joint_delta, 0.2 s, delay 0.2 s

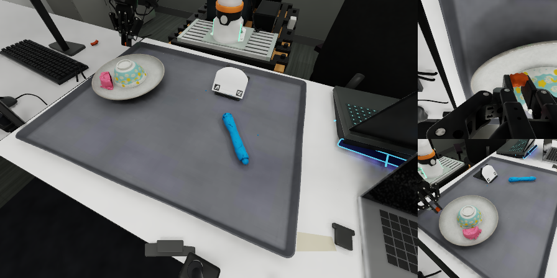R joints -125 30 75 -153 -54 178 -5, 432 -248 100, 52 3 -85, -1 100 3, 19. Camera 900 303 421, -51 -22 -83, -42 91 2

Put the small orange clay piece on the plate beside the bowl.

R524584502514467431392481
